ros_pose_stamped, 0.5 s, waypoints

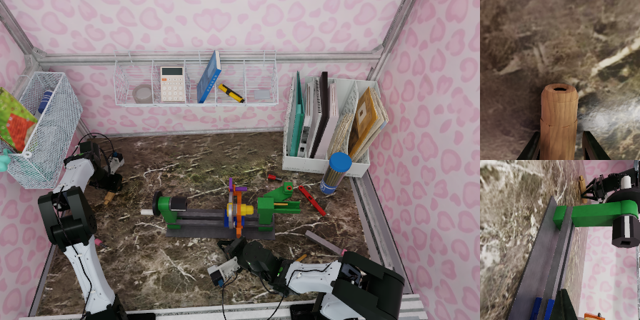R 208 0 96, 57 72 -39, 38 19 90, 0. L 480 413 14, 19 -6 -98, -29 -96 0, 37. Camera -88 -45 979, 57 -3 -82, -5 -100 0
right_pose: {position: {x: 0.2076, y: -0.0002, z: 0.0962}, orientation: {x: 0.346, y: 0.760, z: 0.535, w: 0.131}}
right_gripper: {position: 0.0000}
left_pose: {position: {x: 0.4798, y: 0.4125, z: 0.0137}, orientation: {x: 0.985, y: -0.145, z: 0.097, w: 0.015}}
left_gripper: {position: 0.0374}

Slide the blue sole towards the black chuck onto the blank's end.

right_pose: {position: {x: 0.2076, y: -0.0002, z: 0.0964}, orientation: {x: 0.346, y: 0.760, z: 0.535, w: 0.131}}
left_pose: {position: {x: 0.4813, y: 0.4141, z: 0.0166}, orientation: {x: 0.985, y: -0.142, z: 0.097, w: 0.012}}
